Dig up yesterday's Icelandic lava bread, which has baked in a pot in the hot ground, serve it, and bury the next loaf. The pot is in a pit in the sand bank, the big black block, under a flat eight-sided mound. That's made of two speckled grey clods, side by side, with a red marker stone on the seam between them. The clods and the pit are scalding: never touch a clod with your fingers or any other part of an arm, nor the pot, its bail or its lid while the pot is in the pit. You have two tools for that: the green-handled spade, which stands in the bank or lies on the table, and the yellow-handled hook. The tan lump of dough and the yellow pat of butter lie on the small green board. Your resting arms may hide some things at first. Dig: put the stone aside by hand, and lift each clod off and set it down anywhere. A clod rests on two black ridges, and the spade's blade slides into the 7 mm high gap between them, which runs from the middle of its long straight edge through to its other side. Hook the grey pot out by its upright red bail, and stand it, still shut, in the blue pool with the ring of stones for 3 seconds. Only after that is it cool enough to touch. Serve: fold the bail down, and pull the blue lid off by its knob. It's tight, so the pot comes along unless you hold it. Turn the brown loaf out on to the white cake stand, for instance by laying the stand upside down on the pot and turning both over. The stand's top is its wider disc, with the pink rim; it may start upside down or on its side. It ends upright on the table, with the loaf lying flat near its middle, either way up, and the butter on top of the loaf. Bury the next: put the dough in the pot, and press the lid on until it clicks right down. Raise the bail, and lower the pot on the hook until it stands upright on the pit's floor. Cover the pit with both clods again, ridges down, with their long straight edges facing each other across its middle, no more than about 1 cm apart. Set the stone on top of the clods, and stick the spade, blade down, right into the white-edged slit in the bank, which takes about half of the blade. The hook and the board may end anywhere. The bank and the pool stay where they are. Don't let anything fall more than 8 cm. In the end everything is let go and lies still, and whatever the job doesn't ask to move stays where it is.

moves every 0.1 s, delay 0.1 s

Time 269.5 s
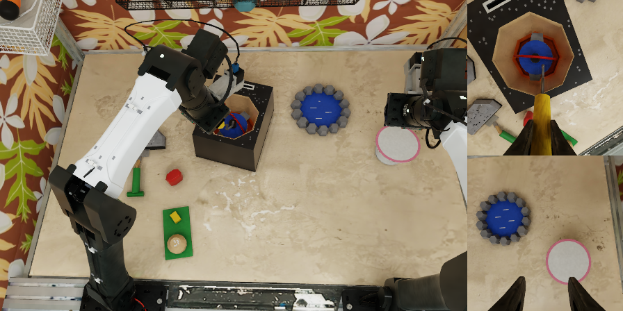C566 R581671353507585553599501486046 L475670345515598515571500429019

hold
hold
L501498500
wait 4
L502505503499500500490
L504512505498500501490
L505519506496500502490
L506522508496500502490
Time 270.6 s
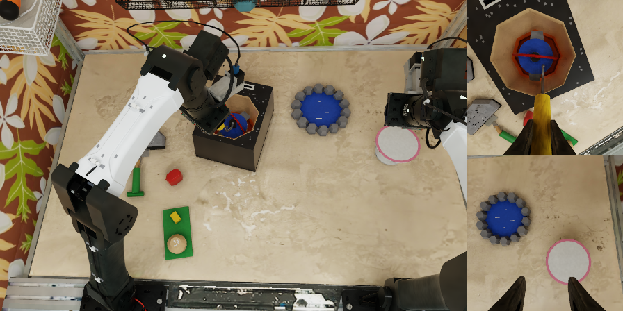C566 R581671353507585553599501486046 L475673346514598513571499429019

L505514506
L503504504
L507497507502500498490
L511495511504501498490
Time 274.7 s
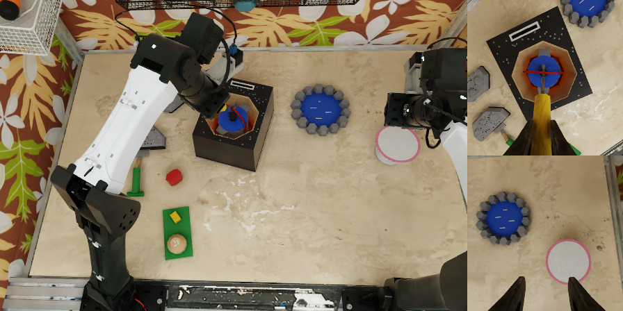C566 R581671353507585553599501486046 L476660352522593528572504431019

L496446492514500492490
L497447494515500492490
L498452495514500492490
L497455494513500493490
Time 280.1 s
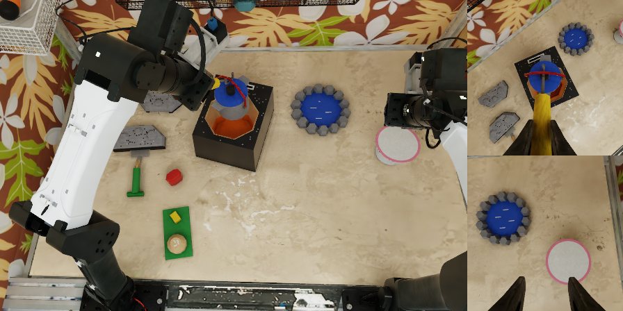C566 R581672353507585553599501486046 L475639349532583546573509432019

L518487510505492495490
L530484513507492493490
L544485514509492490490
L552485518511491488490
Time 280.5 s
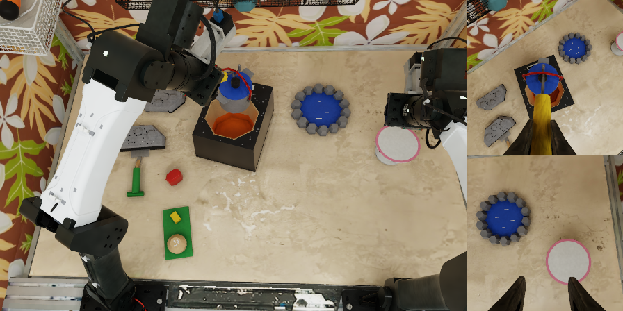C566 R581672353507585553599501486046 L483635351534579551577507437019

L556489519512490487490
L558489522514490487490
L557493524514490487490
L556498526514490488490
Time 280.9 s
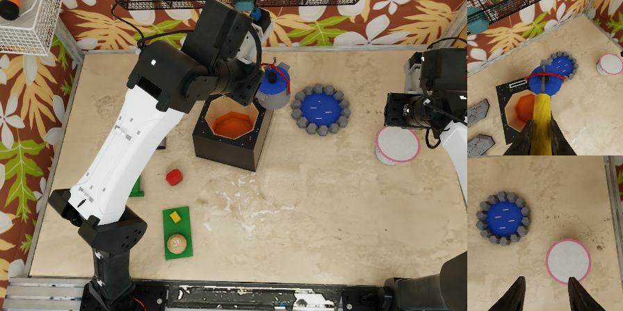C566 R581672353507585553599501486046 L503636352540572556580502440019

L554507528513491489490
L553514528512492491490
L550522527511494492490
L548527526510496493490
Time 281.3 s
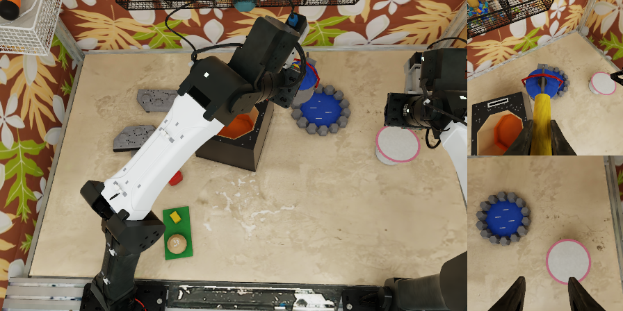C566 R581672353507585553599501486046 L520643356543565562582500443019

L542531526509497494490
L538532528509497494490
L532532528508497496490
L528533528508497497490
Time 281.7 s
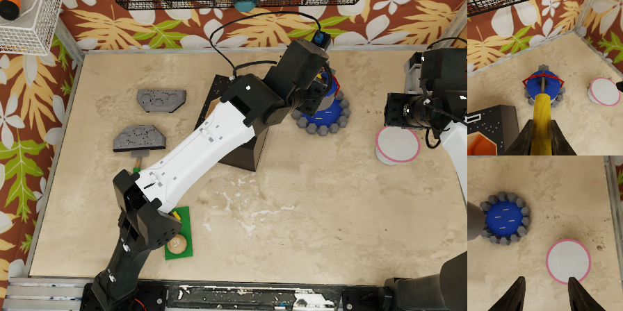C566 R581672353507585553599501486046 L531656360545564562582499442019

L522531523506497499490
L517528519504498500490
L510513513504498499490
L506499509505498498490
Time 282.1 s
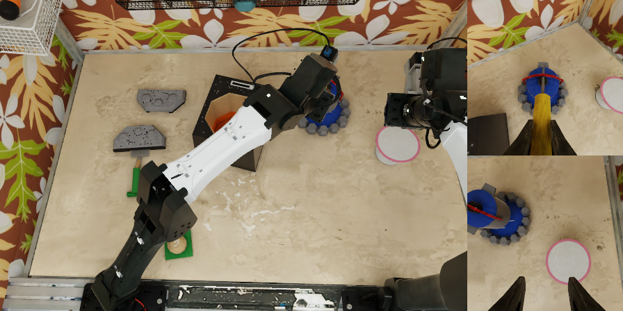C566 R581672353507585553599501486046 L537674365542567561582501442019

L504490508506498498490
L504491508506498498490
L504498508505498499490
L504504508504498500490
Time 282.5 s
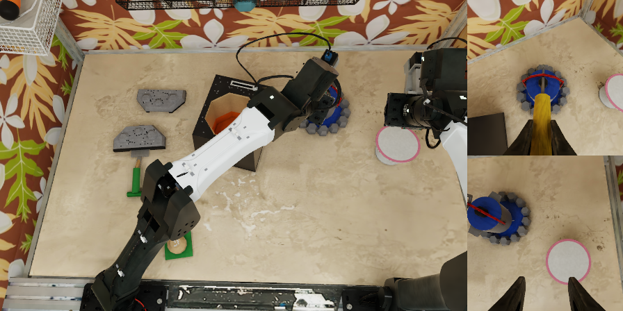C566 R581672353507585553599501486046 L537675365542568561582501442019

L504510508503498501490
L504514508503498501490
L504513508503498501490
L504509508503498501490
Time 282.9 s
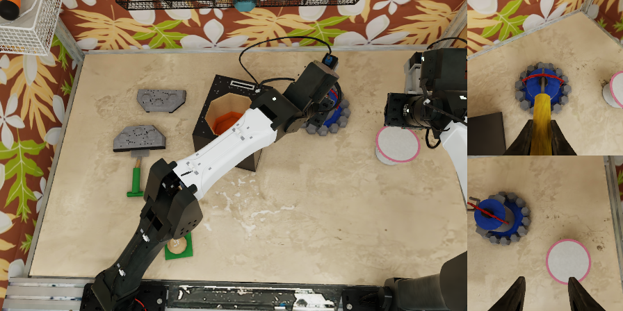C566 R581672353507585553599501486046 L538680365541569559582501442020

L503508508503498501490
L503509507503498501490
L501509505503499501490
L501508505502499502490
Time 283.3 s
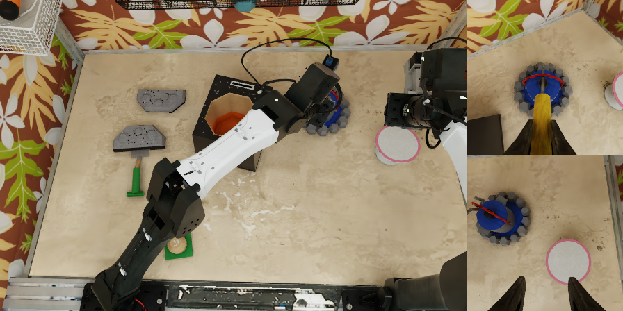C566 R581672353507585553599501486046 L539681366541569560582501443020

L500508504502499502490
L499508503502499502490
L499508503502499502490
L499508503502499502490
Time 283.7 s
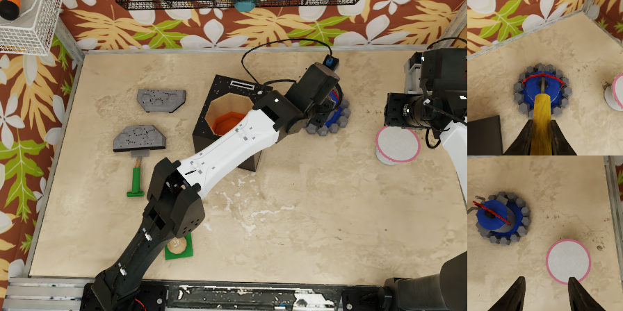C566 R581672353507585553599501486046 L539681367542568561582501443020

L498507502501499503490
L498507501500499503490
L498506501500499503490
L498506501
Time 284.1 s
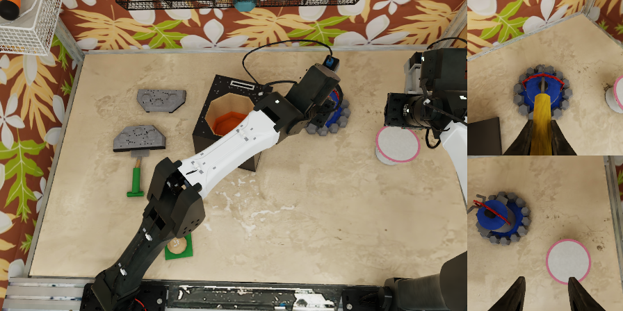C566 R581672353507585553599501486046 L539681367541567562582502443020

L498505500
L499503499
hold
hold
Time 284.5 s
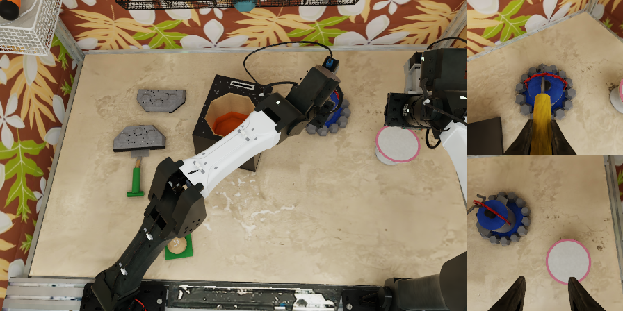C566 R581672353507585553599501486046 L539682368539567562583504444020

L500501498
L499502498
L499503498
L499502498
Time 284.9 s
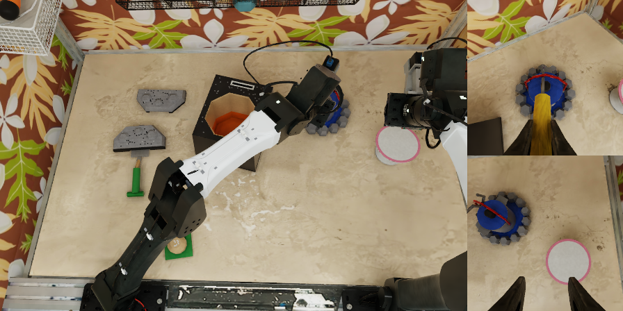C566 R581672353507585553599501486046 L539682368539567563583504444020

L500502498
hold
hold
hold
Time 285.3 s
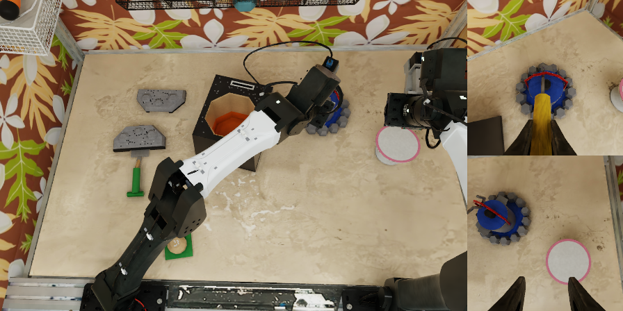C566 R581672353507585553599501486046 L539683367539568562583504444020

L499504502
L497507505499499500490
L495511508
L494514509499498501490
L496516507499498502490
L496517508499498502490
L496512508
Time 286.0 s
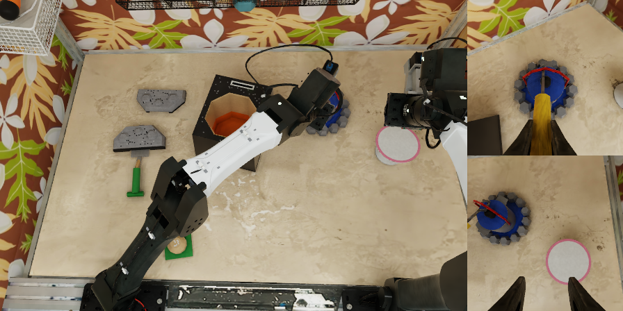C566 R581672353507585553599501486046 L539686368538569561583504444020

L495511506
L491509500498499502490
L487507495497499503490
L484506490496500504490
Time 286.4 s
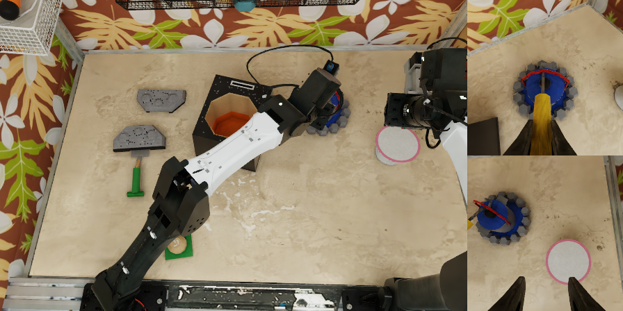C566 R581672353507585553599501486046 L540687368539569562583504444020

L480503484495500506490
L478500481494500506490
L479497481494500506490
L482498484495500505490
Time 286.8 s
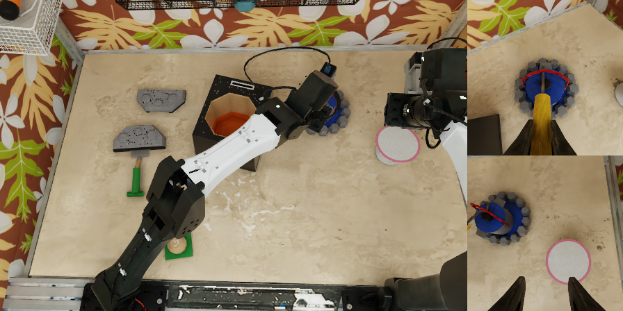C566 R581672353507585553599501486046 L538687367538569561583504444020

L485500487495500505490
L486501490496500505490
L487501490496500504490
L487501490496500504490
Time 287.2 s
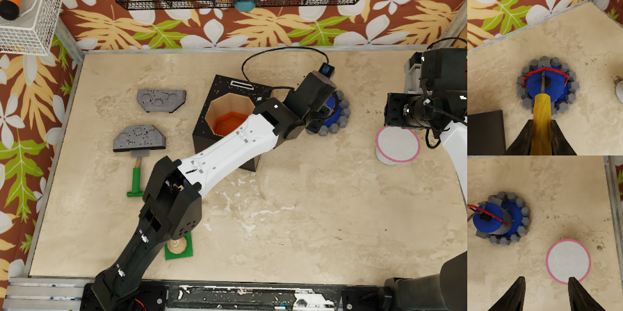C566 R581672353507585553599501486046 L536686366537570561583505444020

L487501490496500504490
L489501491496500504490
L492502493496500503490
L495505495497500503490
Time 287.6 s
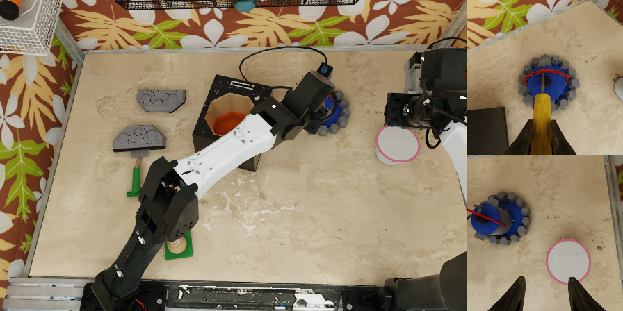C566 R581672353507585553599501486046 L535685364537571561583505444020

L496506497498500502490
L497507498
L498507498
L499507498
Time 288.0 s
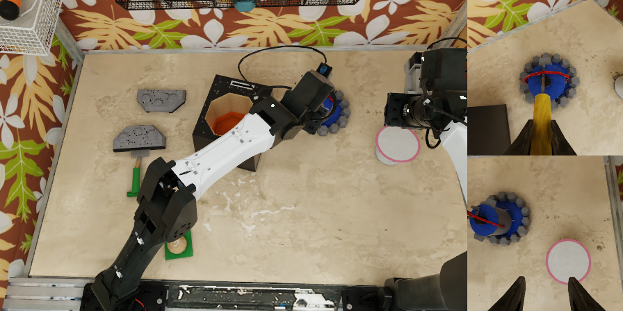C566 R581672353507585553599501486046 L534684364536571560583505444020

L499507499
L498507499
L498506499
L499506499
L499506499
L499506499
L496508502
L493509505498499502490
L493514505498499503490
L494520505497499503490
L495519504497499503490
L495519504497499503490
L492518499496499504490
L489518494496499505490
L486517489495500506490
L483515484494500507490
L483512482494500507490
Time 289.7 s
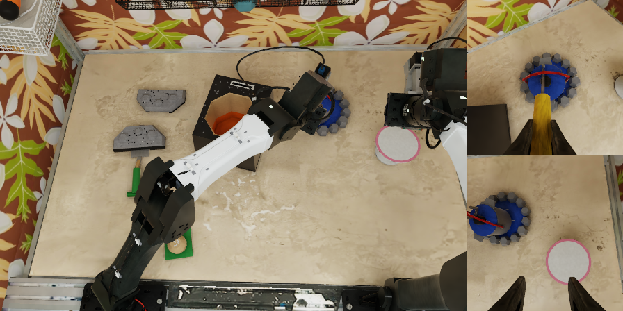C566 R581672353507585553599501486046 L533684363536571560583505444020

L484511482494500507490
L487513486495500506490
L490514491495500505490
L493515494496500505490
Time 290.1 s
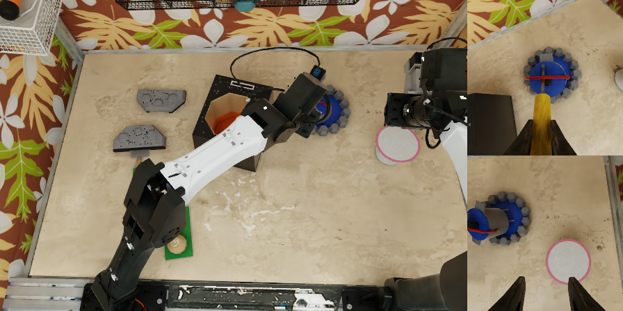C566 R581672353507585553599501486046 L529682360535573559583506444020

L495515495496500504490
L495515495496500504490
L495515495496500504490
L495515495496500504490
L495515496496500504490
L495514496496500504490
L495514495497500504490
L495514495497500504490
L495514496497500504490
L496514497497500504490
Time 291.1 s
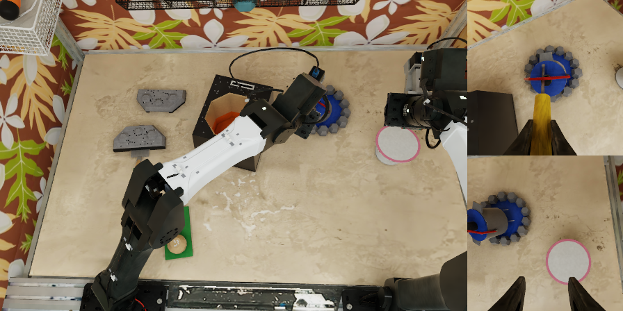C566 R581672353507585553599501486046 L528682360534573559583507444020

L497514497497500504490
L497514497496501503490
L497514497496501503490
L498514496496501503490
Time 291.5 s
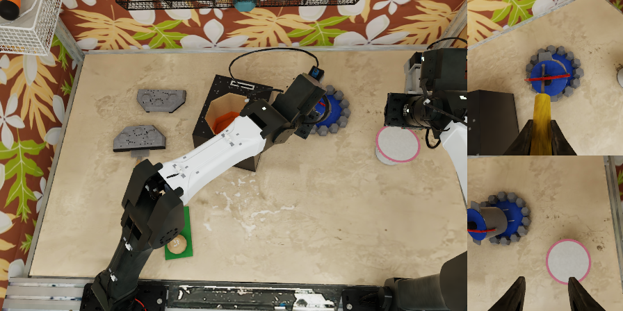C566 R581672353507585553599501486046 L528683360533573560583507445020

L500514495496501503490
L499514495496501503490
L499514496496501503490
L498514496496501503490
L501513499497501502490
L504512502
L507511505498501501490
L511510508499501499490
L514510510501501498490
L517510510501501497490
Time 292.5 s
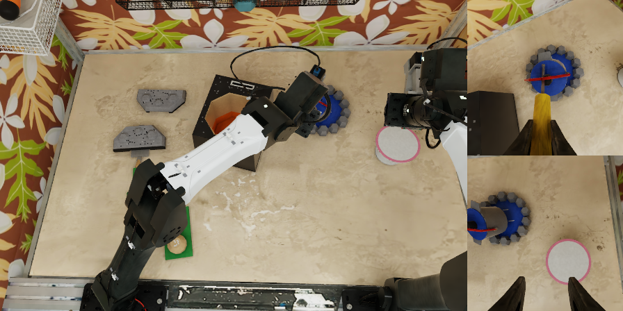C566 R581672353507585553599501486046 L529682361533574559583507445020

L518510511501501497490
L518510512502501497490
L517509512502501497490
L517508511502501496490
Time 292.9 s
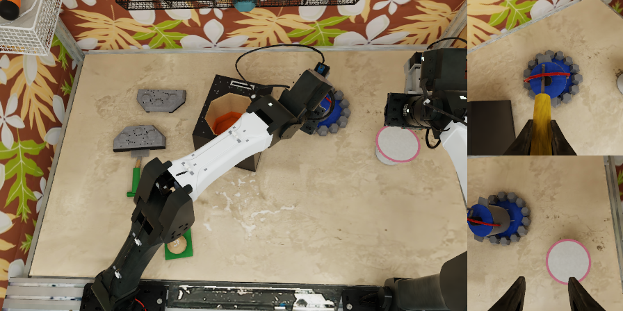C566 R581672353507585553599501486046 L532683364534572560583507445020

L517506512502501496490
L517503512503501495490
L514501509502501496490
L510499506502501496490
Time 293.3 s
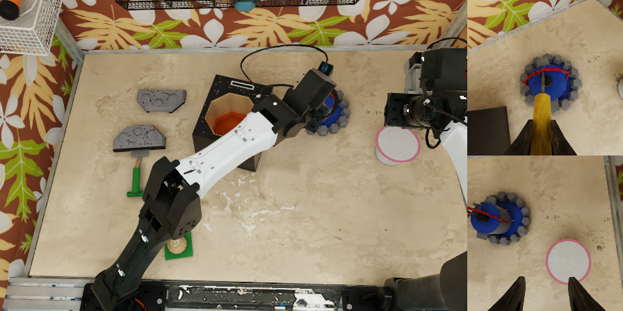C566 R581672353507585553599501486046 L535685366535571561583506445020

L509497506502501496490
L508496505502501496490
L509495506503501496490
L509495505503501496490
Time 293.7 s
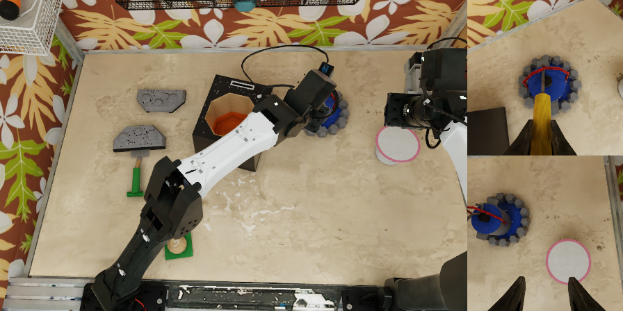C566 R581672353507585553599501486046 L535686366535572560583506444020

L509495505503500496490
L508495506502500496490
L508495506502500496490
L506494505502500497490
L505493502502501497490
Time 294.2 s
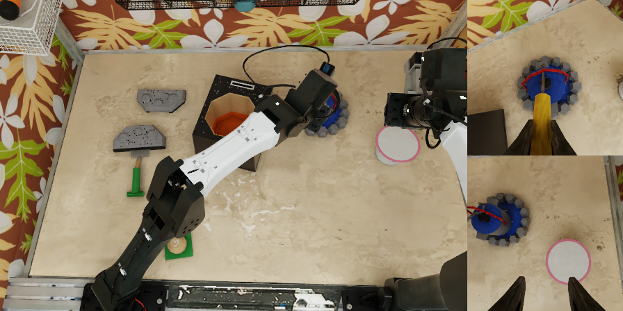C566 R581672353507585553599501486046 L536687367535571560583506444020

L504493502502500497490
L503493502502500497490
L502494501
L502494501
L502494501
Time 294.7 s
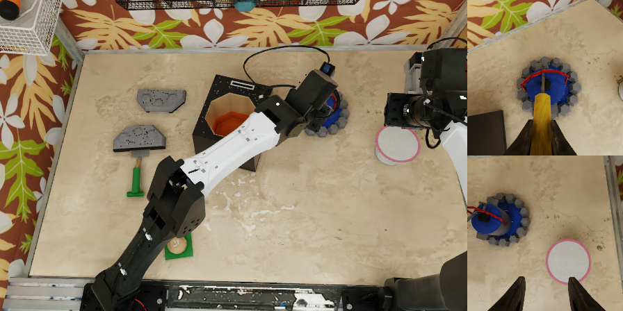C566 R581672353507585553599501486046 L536687367536571561583506444020

L501493500
L500493500
L501493500
L500493500
L500493500
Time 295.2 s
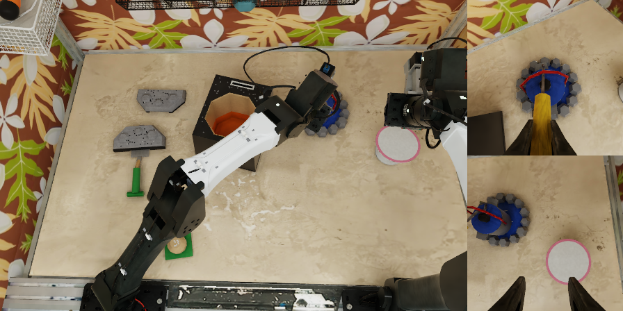C566 R581672353507585553599501486046 L537687367536571561583505445020

L500493500
L500494500
L498491501
L495489502
L492490503501499500490
L490490503
L488492505501498501490
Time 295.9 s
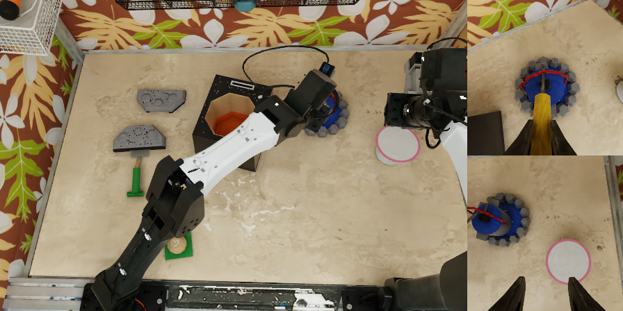C566 R581672353507585553599501486046 L537687366538571560583504444020

L486494506501497502490
L487495506501497502490
L488495505501497503490
L488495505501496503490
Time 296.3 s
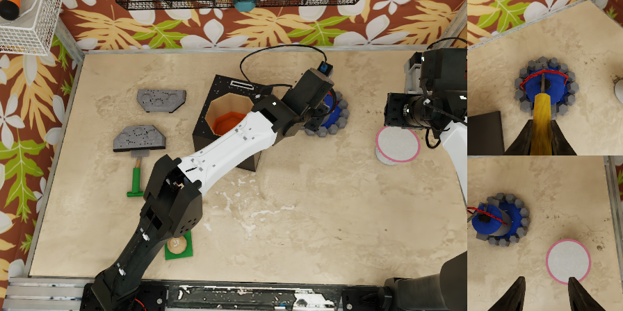C566 R581672353507585553599501486046 L536687367539571559582502443020

L488494505502496503490
L489493506502496503490
L489493506502496503490
L490494505502497503490
L490494505502497502490
L491494505502497502490
L495495504
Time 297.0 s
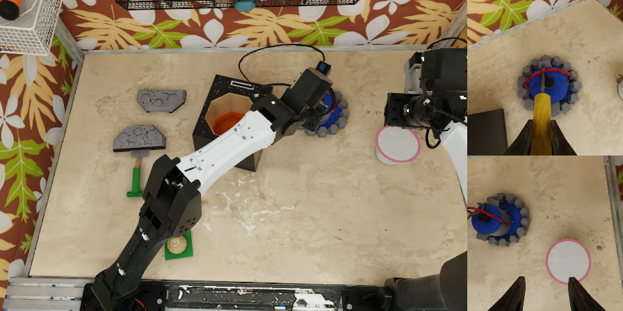C566 R581672353507585553599501486046 L532688367534574558583505445020

L504489504504500498490
L510487504505501496490
L510487504505501495490
L510487504504501495490
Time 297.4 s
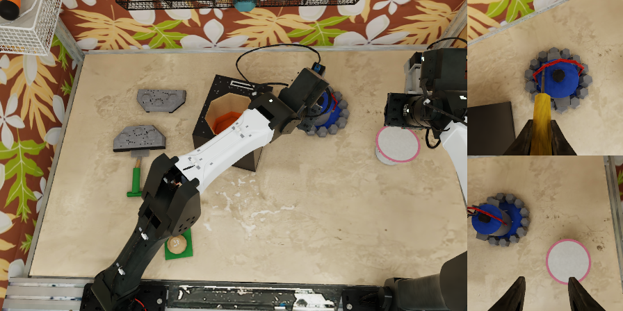C566 R581672353507585553599501486046 L531689367532575559584507446020

L509488504504501495490
L506490503503501496490
L505492502502501497490
L503494501
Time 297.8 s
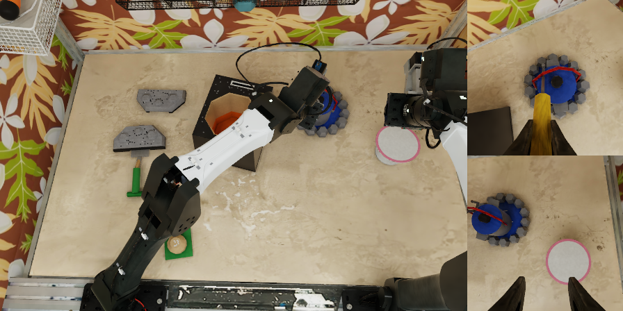C566 R581672353507585553599501486046 L532687369534572561584505446020

L502496499
L501496499
L501496500
L501497500
L501498499
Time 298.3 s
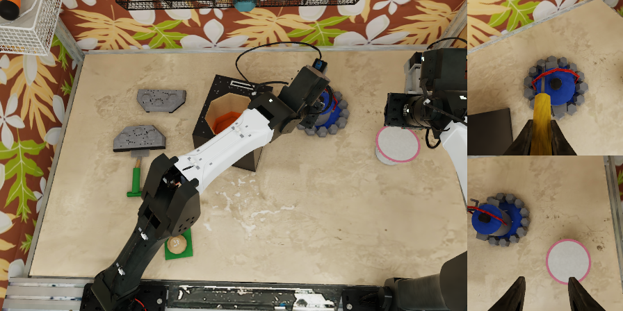C566 R581672353507585553599501486046 L533686369535571561584505446020

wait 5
L500505500500500501490
L501509501499500501490
L501509501
L500509501
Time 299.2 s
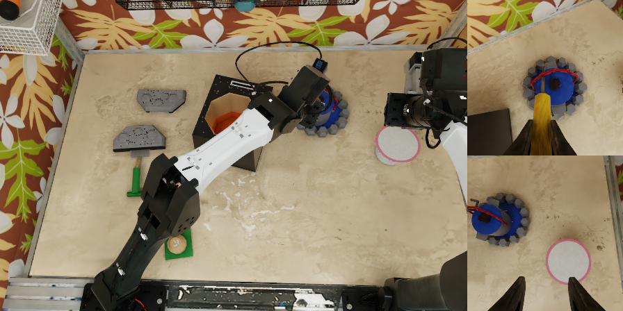C566 R581672353507585553599501486046 L533686368535571561584505446020

L498510495498500502490
L496510490497500503490
L494509485497501504490
L492508481496501504490
